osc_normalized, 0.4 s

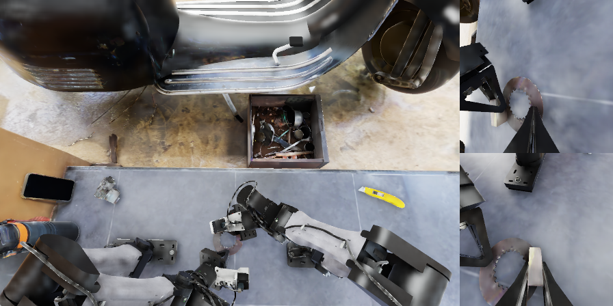R 80 19 19, -19 69 -69, 97 24 -3, 18. L -1 18 16, 43 -49 -76, -87 -3 -48, 0. Camera 87 1 775, 30 1 -95, 2 -100 -1

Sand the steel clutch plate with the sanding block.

[0.001, -0.052, 0.002, -0.007, 0.054, -0.001, 0.88, 0.001, 0.002, 0.000, 0.000, 0.000, 0.000, 1.00]
